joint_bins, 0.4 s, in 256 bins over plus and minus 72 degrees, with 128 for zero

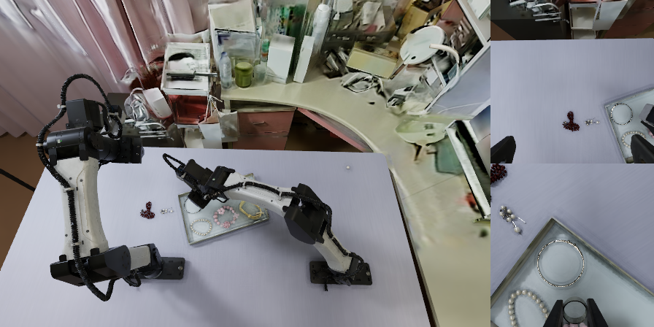R joints 65 128 110 -46 1 7, 236 175 94, 20 38 -90, 84 -53 -4, 20. L joints 13 77 97 -83 5 12, 276 361 313, 47 2 -88, 1 -100 -2, 94. Camera -107 14 967, 48 0 -88, 3 -100 1

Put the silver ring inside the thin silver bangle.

130 143 145 126 128 127 0 128 128 128 128 128 128 255
